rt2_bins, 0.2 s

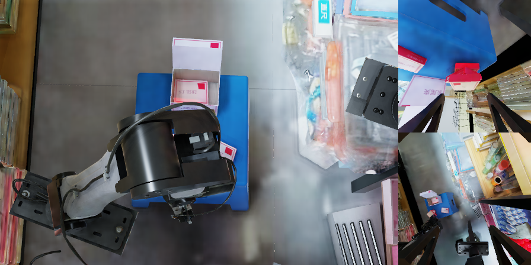R 277 -175 783, 46 0 -89, -1 -100 0, 92. L 163 141 348, 35 36 -86, -70 71 1, 77. Camera -9 0 1459, 22 7 -97, 34 -94 1

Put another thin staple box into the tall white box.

0 128 128 128 128 128 128 0 129 129 125 127 127 130 38
